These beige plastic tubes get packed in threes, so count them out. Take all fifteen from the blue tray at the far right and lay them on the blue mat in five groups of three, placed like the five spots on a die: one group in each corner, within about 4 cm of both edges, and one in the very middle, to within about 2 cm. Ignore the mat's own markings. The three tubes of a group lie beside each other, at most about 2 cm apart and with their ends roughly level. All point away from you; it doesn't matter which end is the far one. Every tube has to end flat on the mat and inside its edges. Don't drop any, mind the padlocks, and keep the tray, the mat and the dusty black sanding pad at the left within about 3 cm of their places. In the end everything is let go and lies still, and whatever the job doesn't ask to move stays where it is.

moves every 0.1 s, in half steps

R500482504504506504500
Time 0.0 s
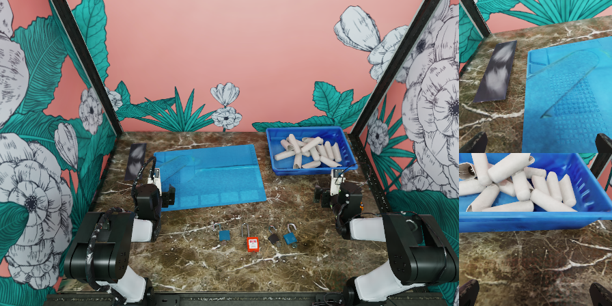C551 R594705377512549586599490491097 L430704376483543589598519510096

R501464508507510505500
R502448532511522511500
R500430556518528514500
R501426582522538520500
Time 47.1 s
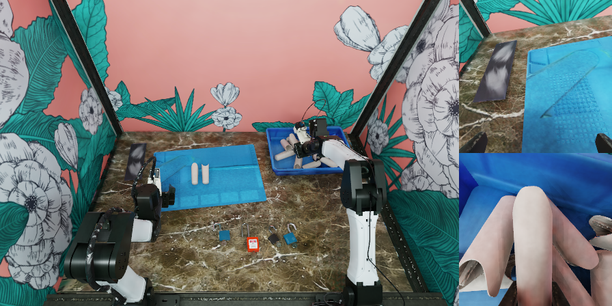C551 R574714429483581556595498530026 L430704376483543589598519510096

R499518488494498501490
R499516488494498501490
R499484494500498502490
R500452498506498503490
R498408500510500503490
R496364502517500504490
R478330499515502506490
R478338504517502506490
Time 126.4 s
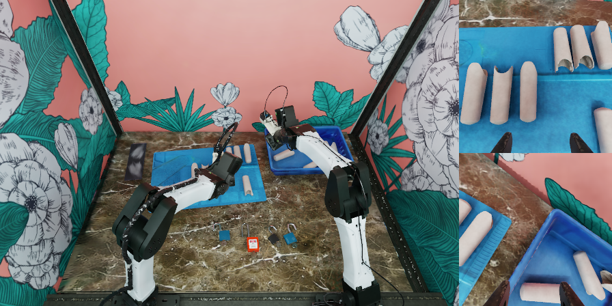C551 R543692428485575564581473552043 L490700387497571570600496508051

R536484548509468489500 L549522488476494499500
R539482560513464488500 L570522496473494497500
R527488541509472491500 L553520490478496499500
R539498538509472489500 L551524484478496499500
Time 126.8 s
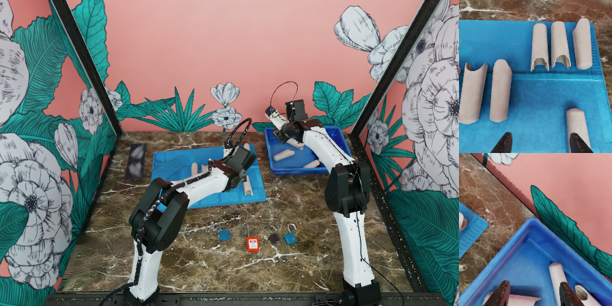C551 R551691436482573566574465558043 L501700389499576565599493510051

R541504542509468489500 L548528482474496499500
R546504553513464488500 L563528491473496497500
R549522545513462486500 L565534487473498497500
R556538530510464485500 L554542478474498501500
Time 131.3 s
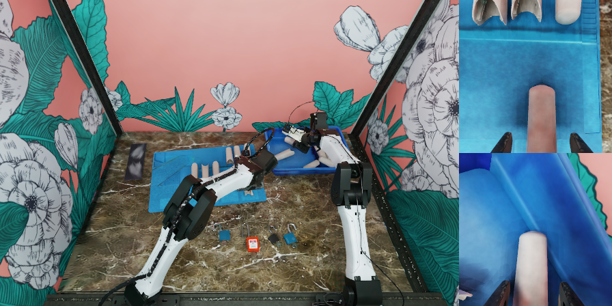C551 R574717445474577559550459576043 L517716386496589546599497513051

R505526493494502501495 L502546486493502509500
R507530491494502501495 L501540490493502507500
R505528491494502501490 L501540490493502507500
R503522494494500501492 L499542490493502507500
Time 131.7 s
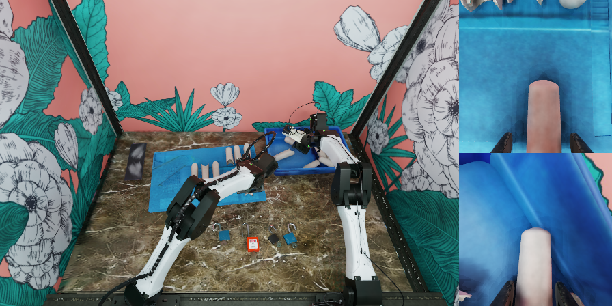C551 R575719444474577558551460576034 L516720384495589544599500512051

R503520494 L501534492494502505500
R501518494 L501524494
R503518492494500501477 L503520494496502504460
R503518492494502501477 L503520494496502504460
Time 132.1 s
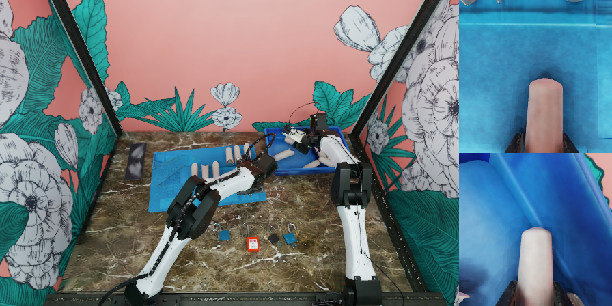C551 R575719444474577558551460576029 L516721384494590544599501512030

R503518492494502501480 L503520494496502504477
R501518492494502501481 L503520494496502502481
R501518492496500500481 L503520494496502502481
R503518492 L503520494496502502481
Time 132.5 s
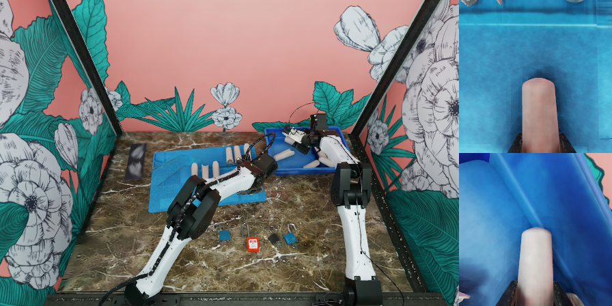C551 R575719445474577558551460576029 L516721384494590544599501512028

R503486492500500500490 L508488499502502498490
R503456492506500501490 L512456503507502493490
R502414484508504503490 L507414511511502491490
R501372476511506505490 L500374518513502486490
R488356467509514509490 L475370527515502488490
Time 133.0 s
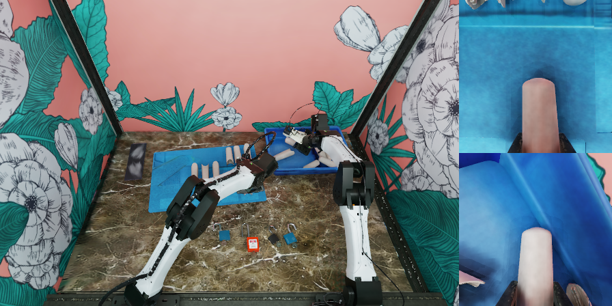C551 R575716441474578558552461576029 L516716384495590544599500512028

R474348465512520513490 L448378538515502488490
R463362458508524515490 L422408543513502492490
R467400472507520511490 L427448532506500497490
R454424467505522511490 L429472530506502499490
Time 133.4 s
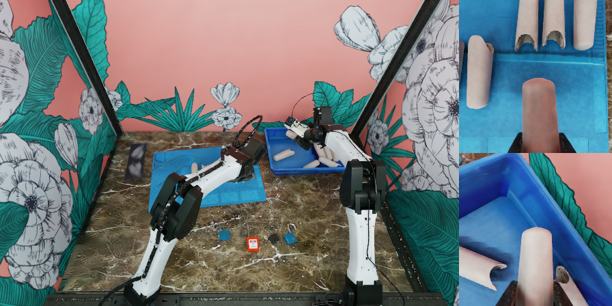C551 R571701436474575560560463571029 L506705390496588548599497514028

R449440460503524512490 L433474528506506499490
R444440448502528514490 L423468529508508499490
R456428469507524511490 L441456533511506495490
R455418473512526513490 L438450541515504494490
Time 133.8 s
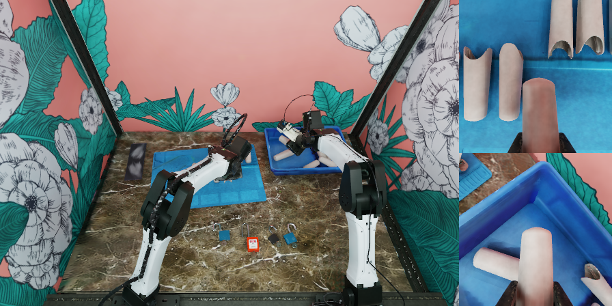C551 R561701428476578558567470568029 L495707392495589546599499513028

R454422469512528515490 L438454539515506494490
R446432454508530515490 L426460539514506496490
R456436467510524513490 L439462533513504494490
R452434469512526513490 L438458537514504496490
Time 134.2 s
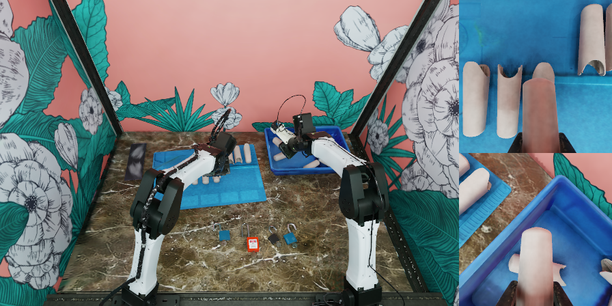C551 R553698421477578559575475562029 L484706396494588546599499513028

R454438465512528515490 L436458536516506496490
R448442454508532517490 L424460539516508496490
R458440467510526515490 L437462533514506496490
R454438469512526517490 L436460538516506496490
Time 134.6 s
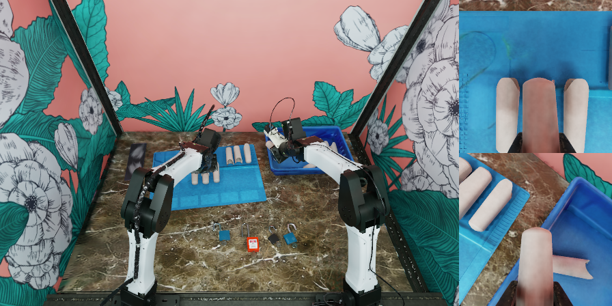C551 R544697414479578559581480555029 L472706399494588547599500513028

R456442465512528517490 L438460537516508496490
R450446453508532519490 L426460539516508498490
R458444465510526515490 L439460533516506498490
R456444465510526517490 L436458536516506498490
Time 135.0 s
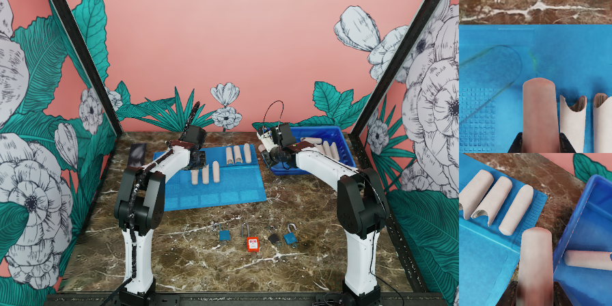C551 R535696407480578560587486547029 L462706403494588547599500512028

R457450463510530519490 L436460536516506498490
R452456453508532519490 L424460539518506498490
R462454464510526517490 L436460536518506498490
R457456463510526519490 L434462536518506500490
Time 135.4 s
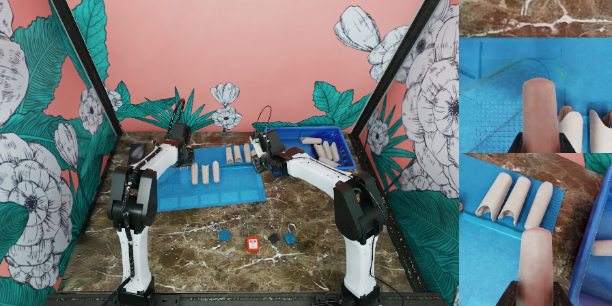C551 R526696399481578560592492539029 L451706406494587549599500513028

R461460462510530521490 L434466536516508500490
R455464455508534521490 L424468539516508500490
R464460466510528519490 L436470536516506500490
R470476469510526519490 L432472542516506502490
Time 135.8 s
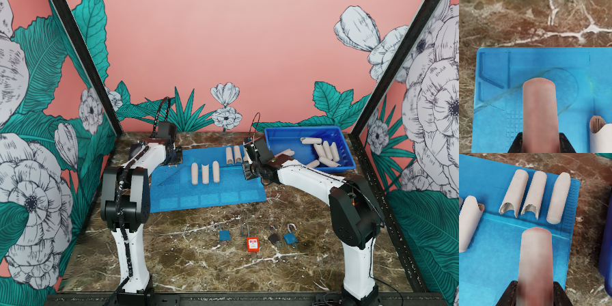C551 R517698392482578560595499530029 L440705408494587550599500512028

R483494472506528517490 L435476546514506502490
R487504471506530517490 L431480550514508502490
R488492483508526515490 L442482543514506502490
R491498489507520511490 L452492534510506501490
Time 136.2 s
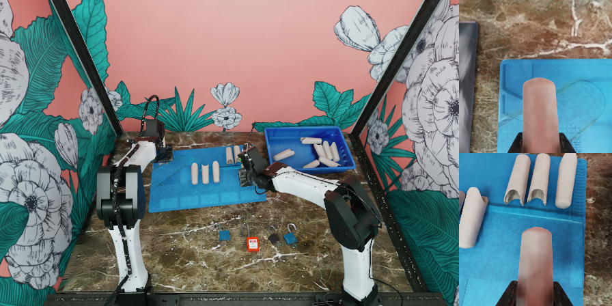C551 R515702387484578560598504521029 L430706411494586550599501512028

R500504498505518506490 L465498532508506501490
R508514501502516502490 L470500534508506499490
R510524499500514500490 L467500530508504499490
R508526497500512498490 L468496524508504501490
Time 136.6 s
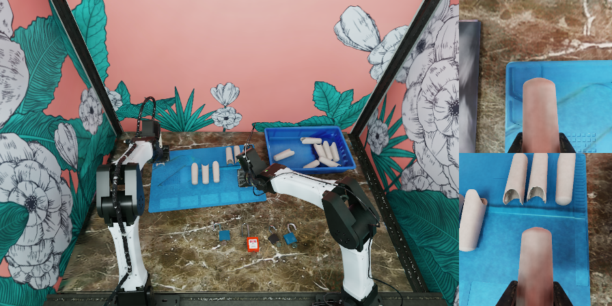C551 R514704387485578560598507516029 L427709413494587549599500511028

R508524497502508496490 L478494523508504501490
R510520497502508496490 L486494522508504501490
R508520497502506496490 L488496521508504499490
R508520497502506496490 L488498521508502499490
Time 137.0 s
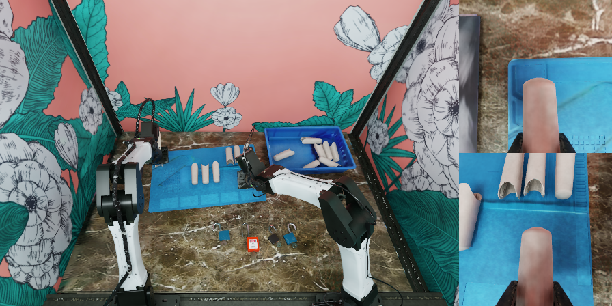C551 R515707387486580559599507515029 L426712413495588547600501510028

R510522497501506494490 L488496521508502499490
R508516497502506496490 L486490522510502499490
R508510497504506496490 L487484524510502501490
R508506497504504498490 L487480524512502501490
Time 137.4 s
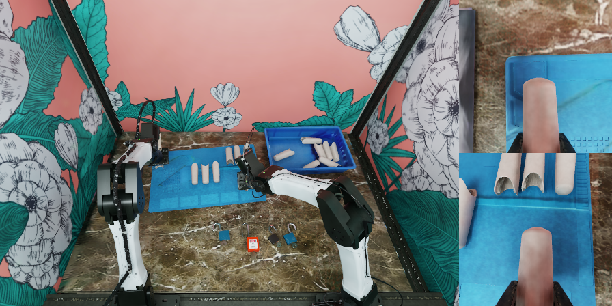C551 R515708387486580558599506514029 L426714412495588546600501510028

R508504499504504498490 L487480524512502501490
R508504499504504496490 L487480524512502501490
R506502499506504497490 L487480524512502501490
R506502499506504497490 L487480524512502501490
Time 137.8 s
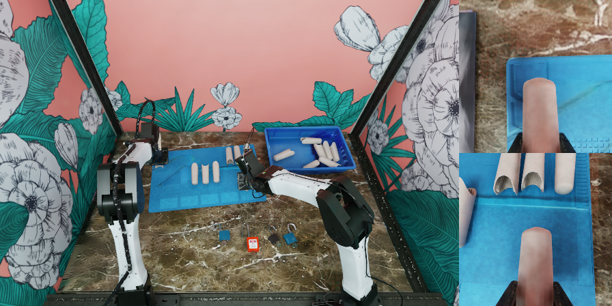C551 R515709386486580558599506514029 L425713413495588547600501509028

R508502499506504497490 L488482521510500499490
R506502499504504496490 L494486517508500499490
R506500499504504496490 L499492510
R506500499504504498490 L502498504
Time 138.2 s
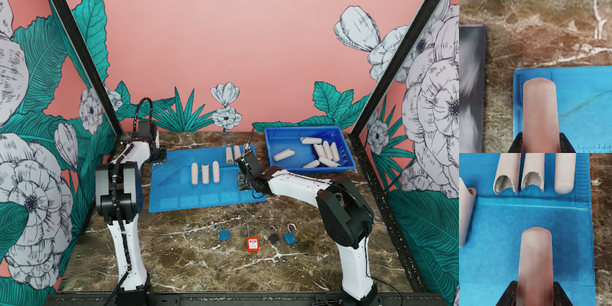C551 R515709386486580558599506514029 L424711415495586550600500509028

R506500499504504498490 L502500502
R506500499504504496490
R506500499504504496490
R506500499504504496490
R506500499504504496490
R506500499504504498490
R506500499504504498490
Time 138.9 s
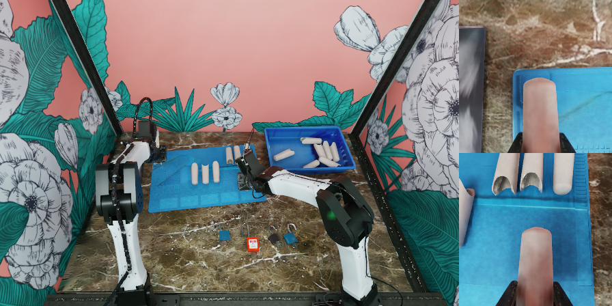C551 R515709387487580559599506514029 L424711415495586551600500509028

R504500498
R504500498
R504500498
R504502498
R504502498
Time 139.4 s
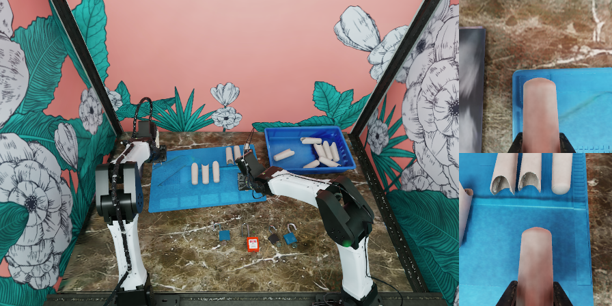C551 R516709386488580559599505513029 L424711415495586551600500509028

hold
hold
hold
hold
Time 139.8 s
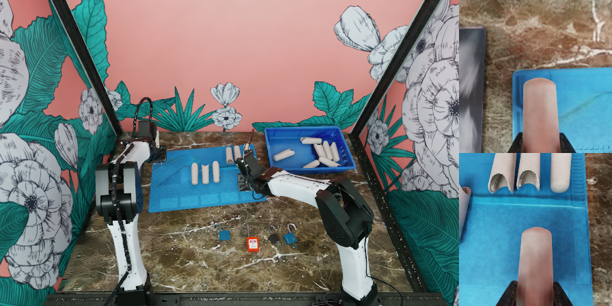C551 R516710386489580559599504513029 L424711415495586551600500509028

R500496500
R500494502
R500494502
R500494502
R498504502508500501490
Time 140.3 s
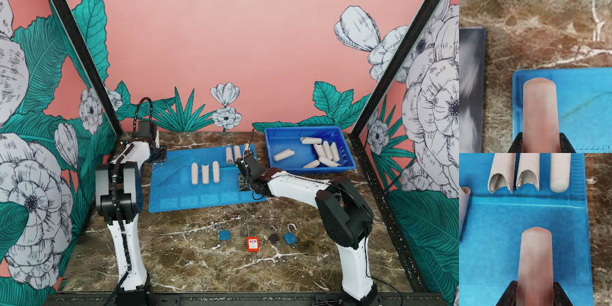C551 R516710386489580560599504513029 L424711415495586551600500509028

R498512502514500500490
R498526500518500498490 L500524496494504503490
R494526505520500500490 L499546492489508505490
R493520511516500500490 L499552490488508503490
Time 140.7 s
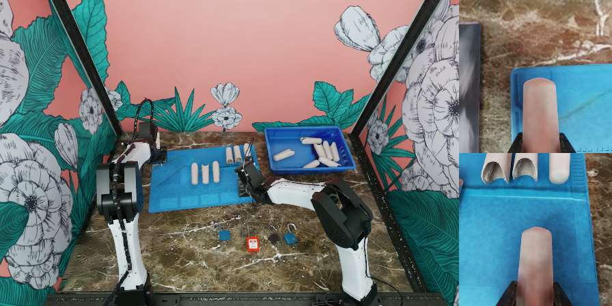C551 R516715385490576564599503512029 L424715415496587549600501507028

R495520513510500497490 L499544490490506503490
R499522510 L499526492494502501490
R502524504499500494490 L499520494494500501490
R502526502497498494490 L499524494
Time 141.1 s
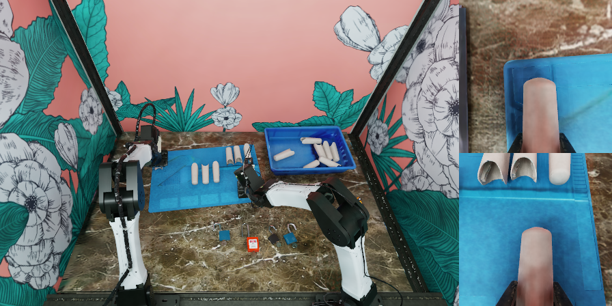C551 R516717386491575566599502511029 L424719414496589546600502506028

R504528500497498494490 L499528492492500501490
R502522500497498494490 L499518494
R502522500497498494490 L499510494
R502522500497498494517 L498510496496500500514
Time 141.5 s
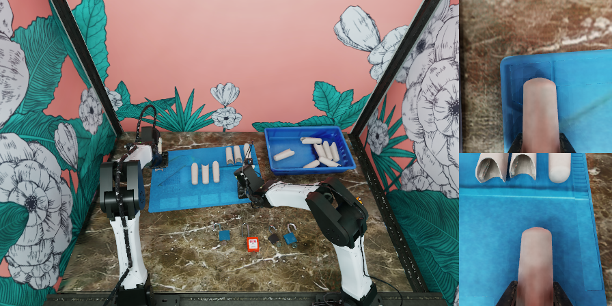C551 R516718386491575566599502511030 L424721414496589545600502506029

R502522500497498494517 L498510496496500500508
R502522500497498494514 L497510494496500500506
R502510500 L498506496
L498504496
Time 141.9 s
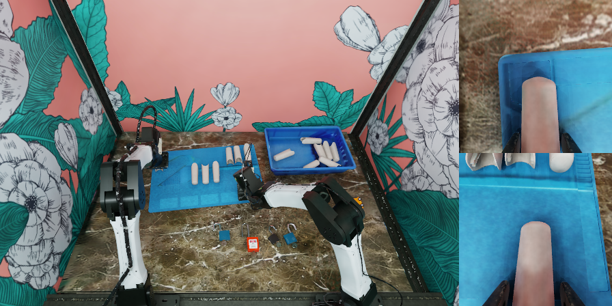C551 R517721385493576565599500511044 L424722414496590544600501505036

R498494502 L498504496
R498494502 L498504496
R497462508507498505500 L496472502504500502500
R494430515511498509500 L497442508510500503500
R494390521514506515500 L507402511514500502500
R497352527514512519500 L516362512518500502500
R504344534513522523500 L543360505518498500500
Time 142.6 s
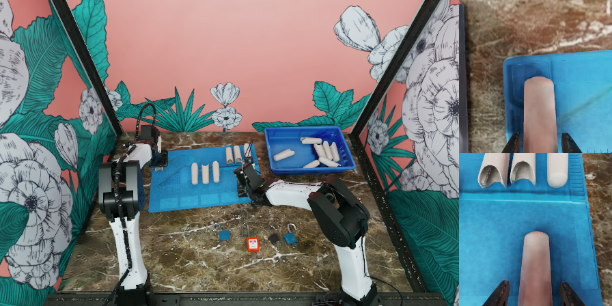C551 R516713387491573567599503509044 L424716414496589546600501505036

R512354537509528523500 L566376498516498500500
R525384529500532520500 L589410484508496499500
R532426516495526513500 L566446480
R544442519495528513500 L557466473498492498507
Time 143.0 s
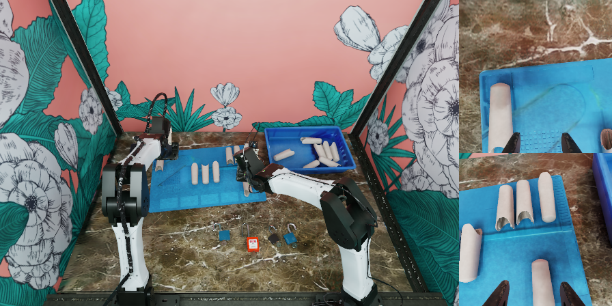C551 R516699392493571570599512497044 L438705414499586551600500502037

R553450526495530513500 L557468469498490498507
R559442538496532517500 L566464464500488498505
R546444533500526514500 L553462468502490498500
R548460533498526514500 L561462469502492498505
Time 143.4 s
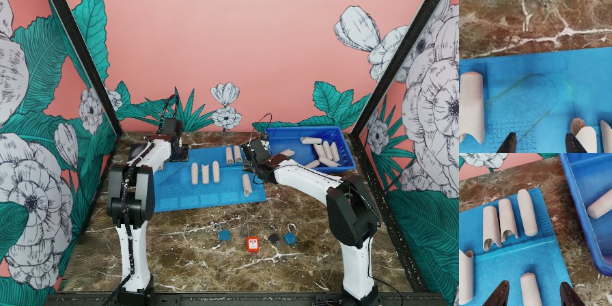C551 R523694397499572569597518483044 L449705411500587549600498503044

R550476531495526513500 L559464469502490498505
R557478538496530515500 L566466464500488498500
R544484531497524512500 L549468468500490500500
R548496531493524513500 L555468468500490500500
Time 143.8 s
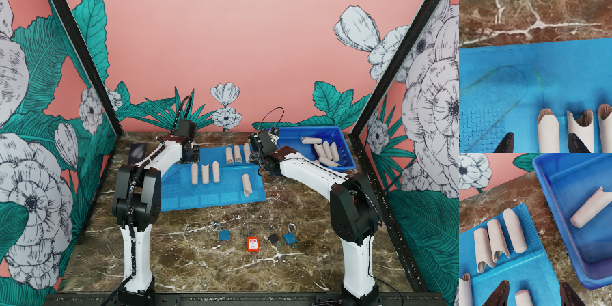C551 R530692403503572569592524470044 L460704408501587548600496504047

R548502531491526513500 L555468468502488498500
R553500540492530517500 L564466464502488498500
R541498527493522513500 L549466470502490500500
R545500527494522515500 L553466468502490500500
